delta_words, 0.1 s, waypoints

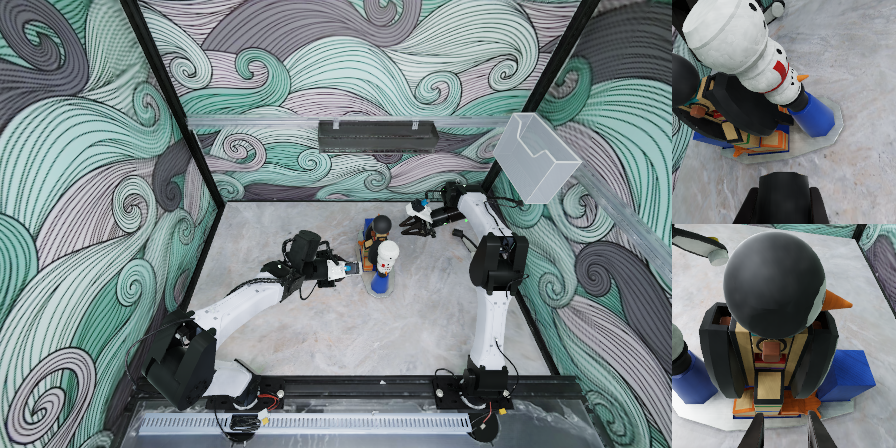R 230 696 586, -87 50 1, -4 -9 100, 25. L 35 692 425, 74 55 39, 8 50 -86, 29. Camera 869, 0 75 66, 100 0 0

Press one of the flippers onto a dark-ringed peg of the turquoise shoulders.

R left 18 down 10 near 9 tipnear 5 tipleft 1 open 1 L right 2 up 4 away 3 tipnear 10 cw 1 tipright 5 close 29
